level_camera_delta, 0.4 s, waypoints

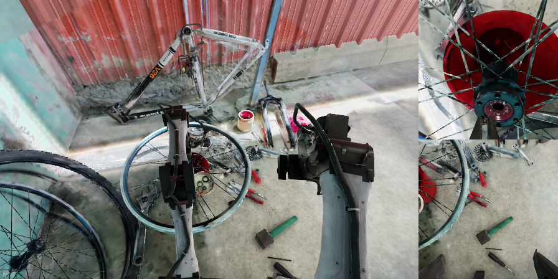R 241 501 335, 2 87 48, 100 1 -6, 92. L -129 696 562, -1 99 12, 12 12 -99, 4. Camera 924, -2 73 68, 100 3 0

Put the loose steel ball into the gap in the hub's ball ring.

R500500500500500500500 L500507499498500500498
